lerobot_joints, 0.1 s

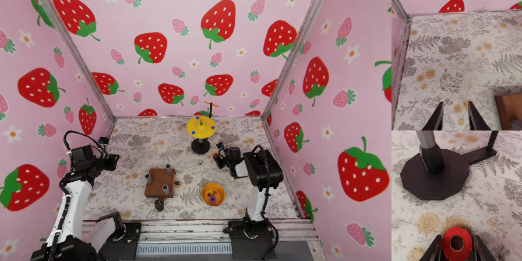R joints 9 110 33 39 -19 -14, 397 -192 15, 70 43 -57, 52 -85 0, 42. L joints 18 55 46 -35 17 16, 289 346 204, 74 -7 -66, -10 -100 0, 31. Camera -126 -56 898, 64 0 -77, -1 -100 -1
{"right_j1.pos": 9.0, "right_j2.pos": 109.7, "right_j3.pos": 33.5, "right_j4.pos": 38.7, "right_j5.pos": -18.7, "right_j6.pos": -13.7, "right_grip.pos": 44, "left_j1.pos": 17.6, "left_j2.pos": 55.3, "left_j3.pos": 45.8, "left_j4.pos": -34.8, "left_j5.pos": 16.7, "left_j6.pos": 16.1, "left_grip.pos": 33}

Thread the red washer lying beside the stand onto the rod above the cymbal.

{"right_j1.pos": 9.1, "right_j2.pos": 109.8, "right_j3.pos": 33.5, "right_j4.pos": 38.9, "right_j5.pos": -18.7, "right_j6.pos": -13.7, "right_grip.pos": 37, "left_j1.pos": 17.6, "left_j2.pos": 55.3, "left_j3.pos": 45.8, "left_j4.pos": -34.8, "left_j5.pos": 16.7, "left_j6.pos": 16.1, "left_grip.pos": 33}
